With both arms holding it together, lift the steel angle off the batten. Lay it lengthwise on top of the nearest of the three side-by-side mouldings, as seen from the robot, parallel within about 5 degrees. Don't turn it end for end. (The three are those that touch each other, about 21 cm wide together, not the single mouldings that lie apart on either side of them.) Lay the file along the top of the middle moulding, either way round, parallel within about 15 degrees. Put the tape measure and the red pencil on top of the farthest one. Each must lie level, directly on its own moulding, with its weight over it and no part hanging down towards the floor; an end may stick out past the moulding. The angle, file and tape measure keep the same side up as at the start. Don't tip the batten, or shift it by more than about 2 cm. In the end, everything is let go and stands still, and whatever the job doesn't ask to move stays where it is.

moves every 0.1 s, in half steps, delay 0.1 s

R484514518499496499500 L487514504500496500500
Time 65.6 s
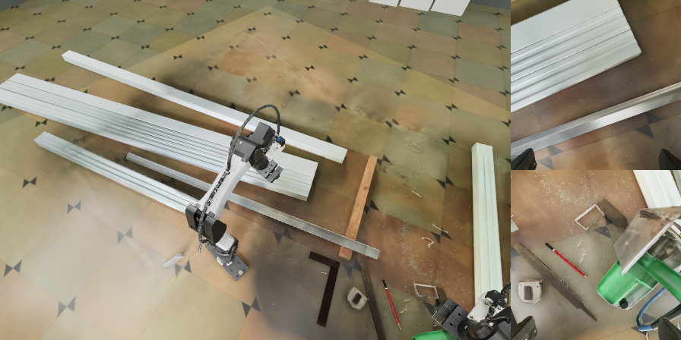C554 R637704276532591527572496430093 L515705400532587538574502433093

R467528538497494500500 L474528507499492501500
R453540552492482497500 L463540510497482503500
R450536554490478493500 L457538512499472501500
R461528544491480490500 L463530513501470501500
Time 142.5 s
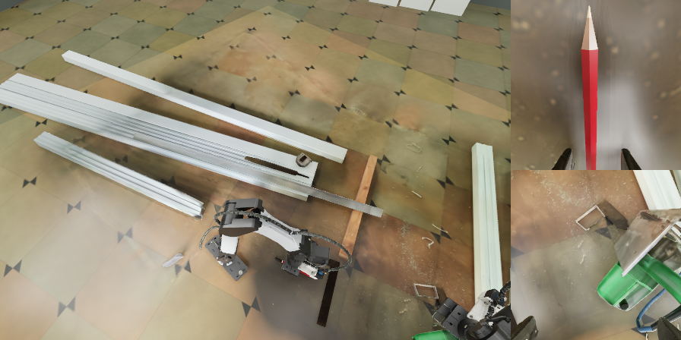C554 R637704276532590528572495431092 L540777330500600500458500409037

L507510502500502497463
L504510499497502497483
L503510500499502499495
L503510500499502499495
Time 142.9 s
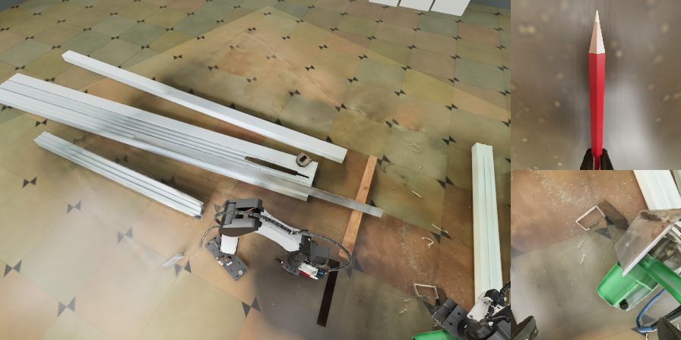C554 R637704276532590528572495431092 L540777330501600501458501409006

L503510500499502499495
L503500500
L501488501
L501470501
L503450500
L506430500
L508412500
L504428502
L496452501
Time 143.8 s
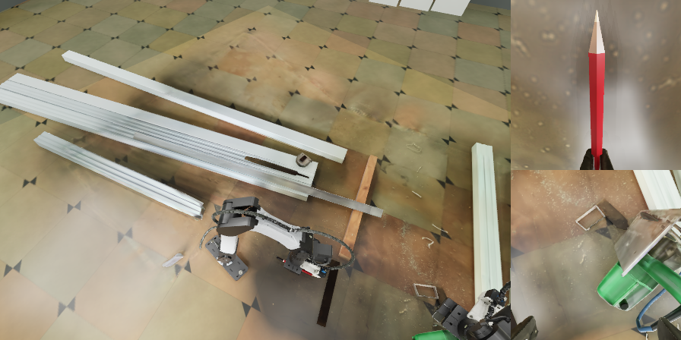C554 R637704276532590528572495431092 L542770330503600501458502409006

L490472504
L494476503
L499476501
L501476501
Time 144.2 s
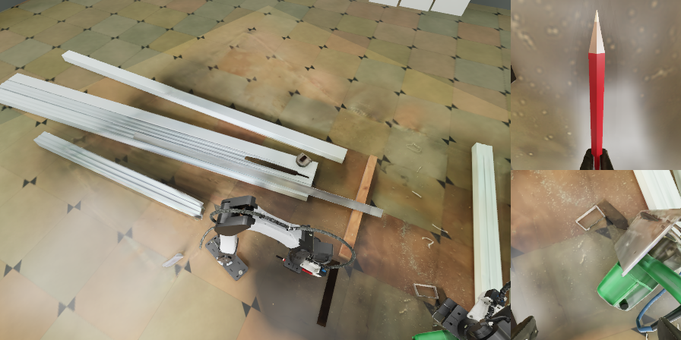C554 R637704276532590528572495431092 L541768330501600501458501409006

L503478500
L506484500
L503492500
hold
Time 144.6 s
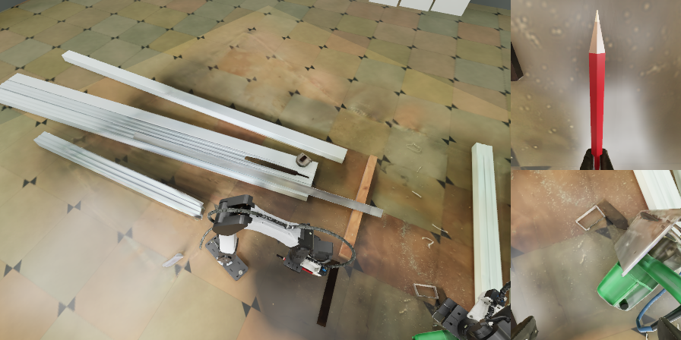C554 R637704276532590528572495431092 L541765330503600501457502410006

hold
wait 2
L498488518
L494474538
L490450572
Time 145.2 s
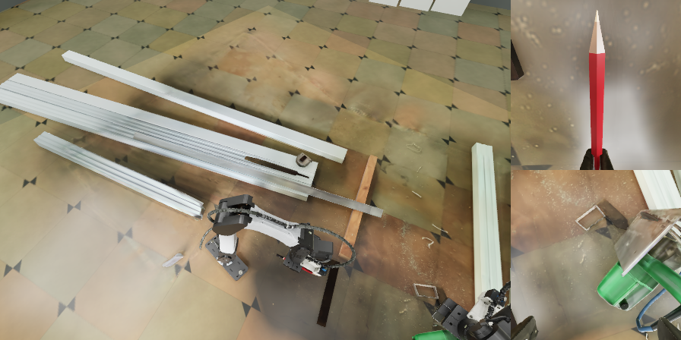C554 R637704276532590528572495431092 L541765331502600501457502410006

L486434591503500497495
L478424607507502499495
L471422613508504500495
L467436606508504503495
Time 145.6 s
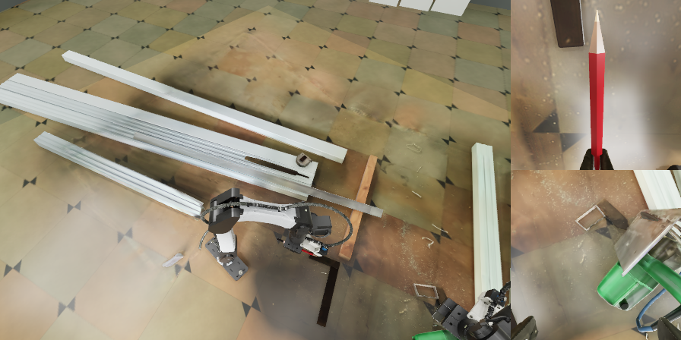C554 R637704276532590528572495431092 L541754346507600501461504408006

L469452596510506505495
L470466582508508506495
L474476581508508506495
L477482587508506503495
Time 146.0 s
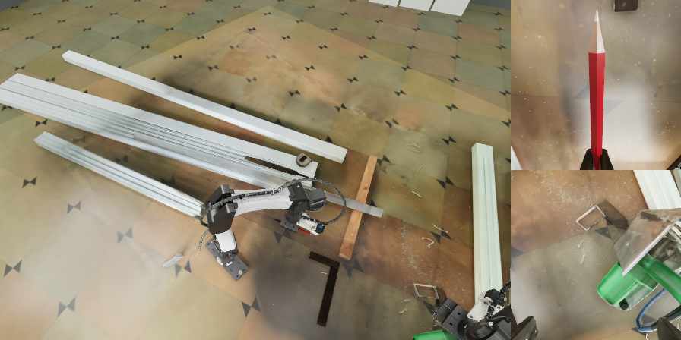C554 R637704276532590528572495431092 L538745361508600505462508408006

L479490590508504503495
L482502590508504503495
L486510591508504503495
L489518594507504502495
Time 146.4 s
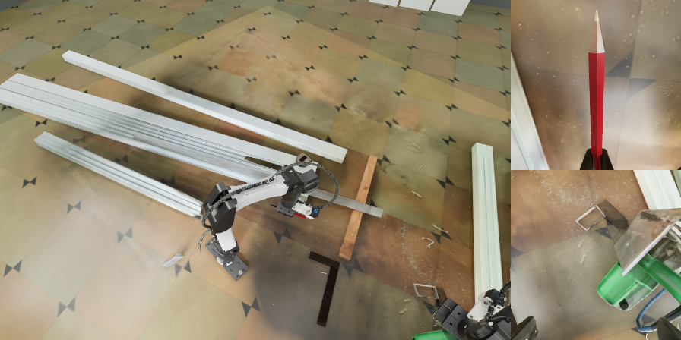C554 R637704276532590528572495431092 L534742375509599509464512408006

L494518597508504500495
L497516600509504498495
L500516600509504498495
L499516602510504496495
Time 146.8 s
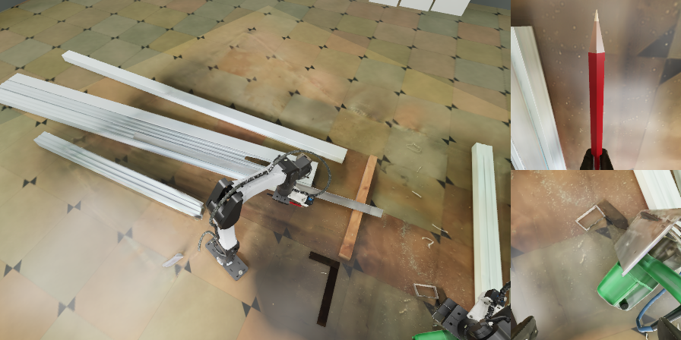C554 R637704276532590528572495431092 L531743390508599512465514407006

L499518602510504496495
L497518600510504496495
L499518602510502496495
L499518602510502496495
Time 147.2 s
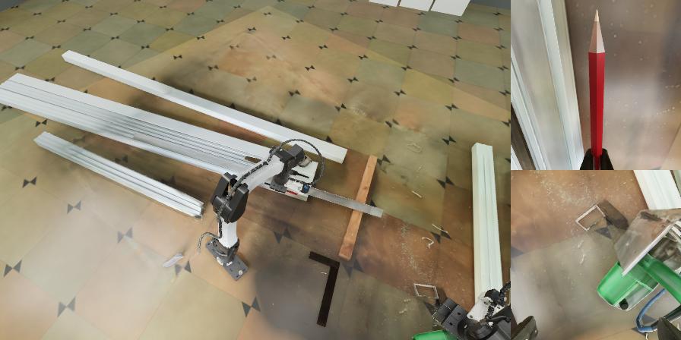C554 R637704276532590528572495431092 L529745404508598515465517408006

L499520602507502496495
L496520602507502496495
L496520602507502496495
L496522599507502496495
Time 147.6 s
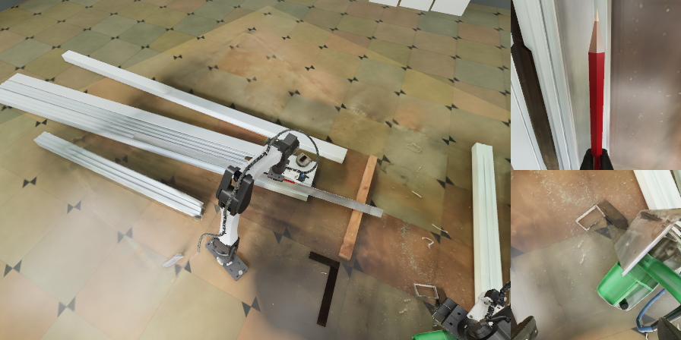C554 R637704276532590528572495431092 L527746419509598519466521408006

L497522598506502495495
L497524598506500495495
L497524598506500495495
L497526598506500495495
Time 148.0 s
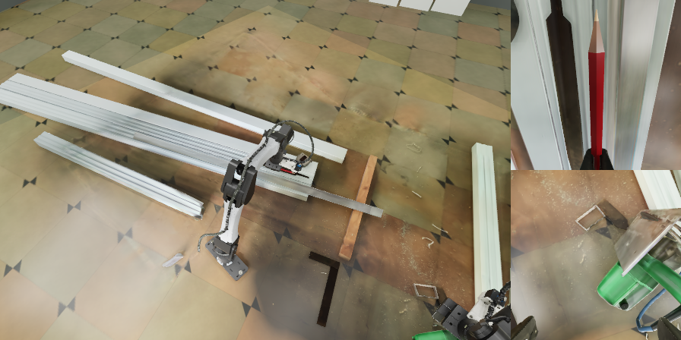C554 R637704276532590528572495431092 L525747434510597523468525409006

L494526597506500495495
L494528597505500493495
L493538593503500494495
L495548586
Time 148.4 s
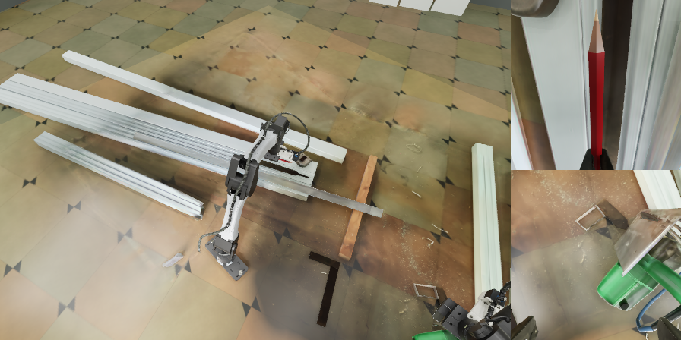C554 R637704276532590528572495431092 L523748450511595528469530410006

L494554571499502496495
L496550552
L497550538
L500546533
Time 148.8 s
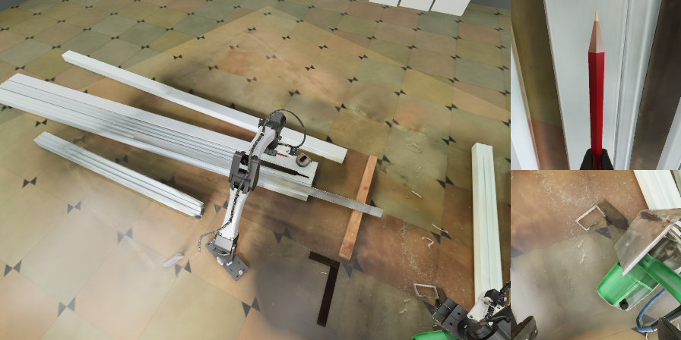C554 R637704276532590528572495431092 L521753460511595529469531410006

L503550527
L502550526
L502546526
L502540526
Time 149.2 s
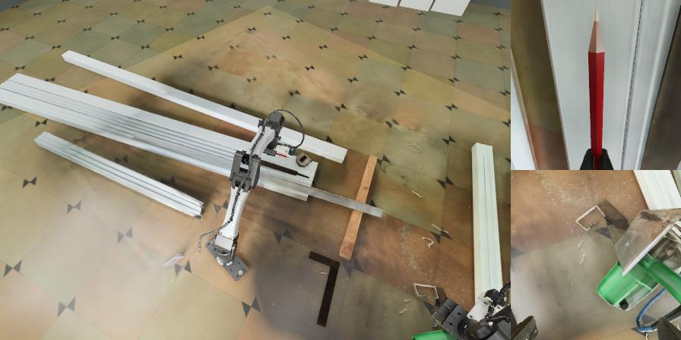C554 R637704276532590528572495431092 L521757463511595528469530410006

L502534523
L505534523
L503538521
L503540521
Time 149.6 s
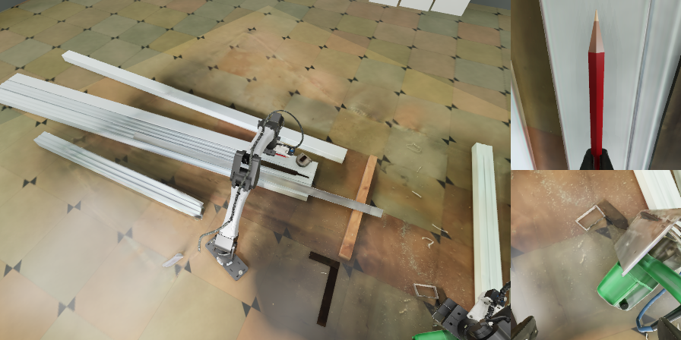C554 R637704276532590528572495431092 L521759464512595528468530410006

L503538519
L502532514
L504528513
L504526513
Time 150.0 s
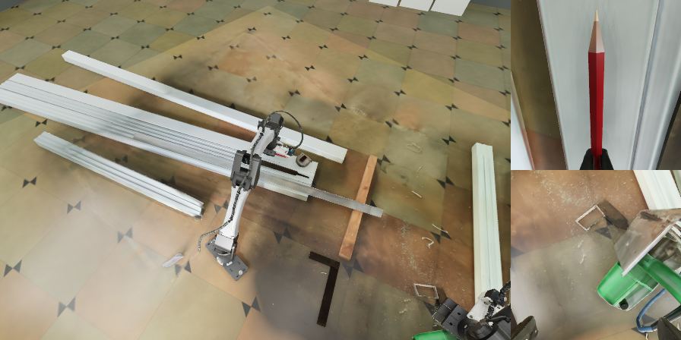C554 R637704276532590528572495431092 L521760465512595528468530410006

L504526513
L502524511
L501516507
L503504503
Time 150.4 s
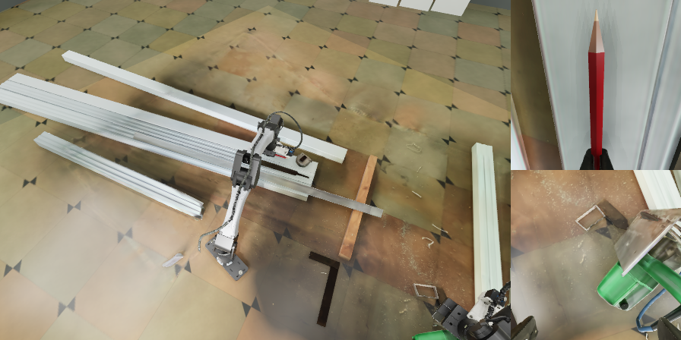C554 R637704276532590528572495431092 L521764466513595527469530410006

L503496503
L501496499
hold
hold
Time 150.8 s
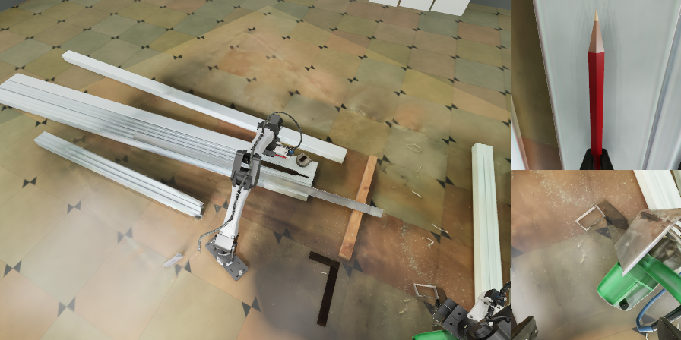C554 R637704276532590528572495431092 L521764467513595528469530410006

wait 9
L500496500
L500496500
L500494500
L500496500
L500496500500500500514
L500496500500500500512
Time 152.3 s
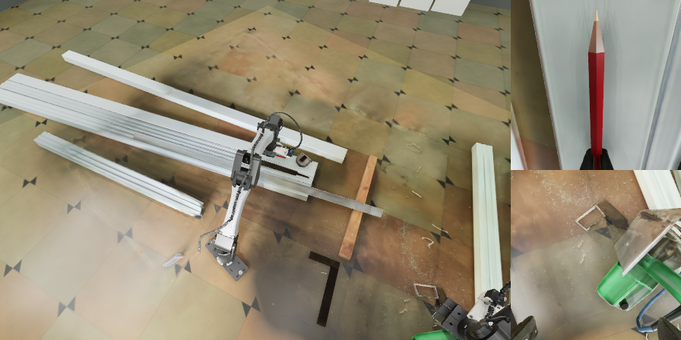C554 R637704276532590528572495431092 L521764467513595527469530410007

L500490500500500500524
L500486500500500500514
L500460497499500501508
L500432497
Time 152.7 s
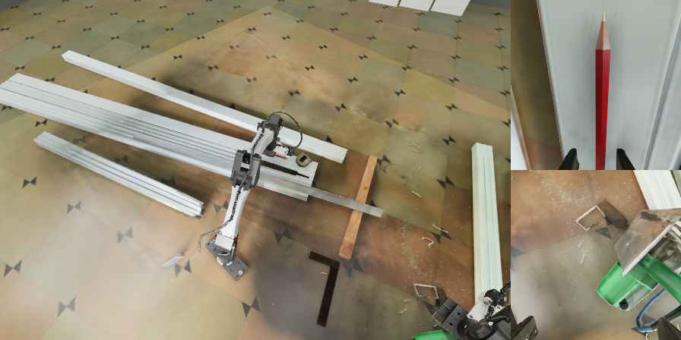C554 R637704276532590528572495431092 L521763467513595528469531410030

L510406475
L514410444
L518424405488498505528
L529404387491498505528
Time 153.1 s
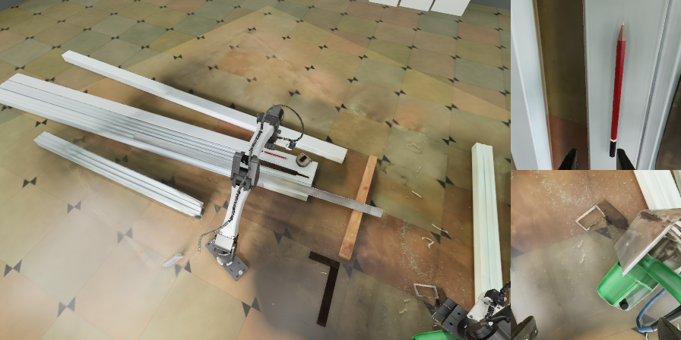C554 R637704276532590528572495431092 L522749465515594530470533411036

L535384381497498503540
L532384384499496501525
L517418406496494504525
L507446428493492507512
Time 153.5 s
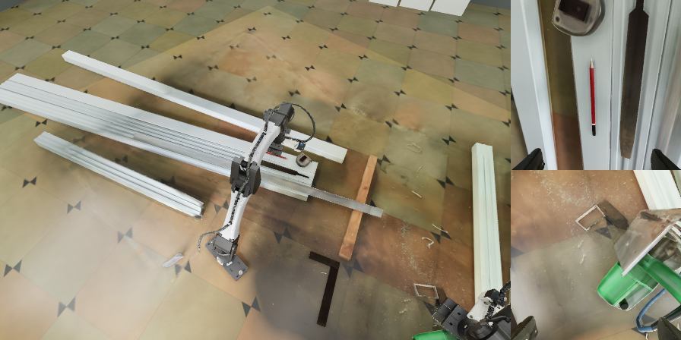C554 R637704276532590528572495431092 L529729447516594530467534412084

L499476460494492505507
L494494479495492507500
L493506490495494507500
L495506494497494506500
